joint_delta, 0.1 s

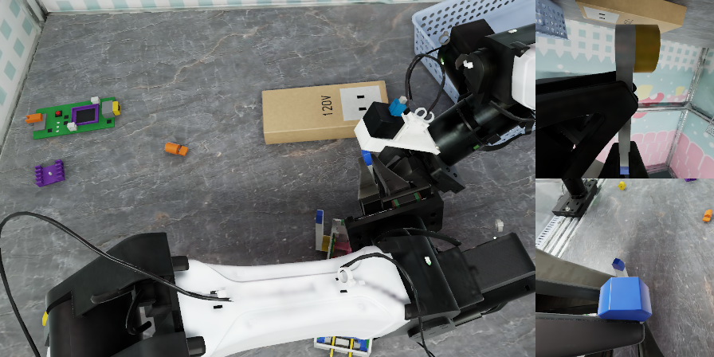R joints 19 113 85 -67 -54 -86, 295 -65 135, -30 75 -60, 95 27 -14, 20. L joints -72 121 90 -38 -81 104, 292 -51 189, 95 27 -15, -29 95 -12, 8. Camera -1 5 713, 47 11 -88, 6 -99 -9

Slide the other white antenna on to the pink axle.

R499502497499500498489 L500500500500500500493
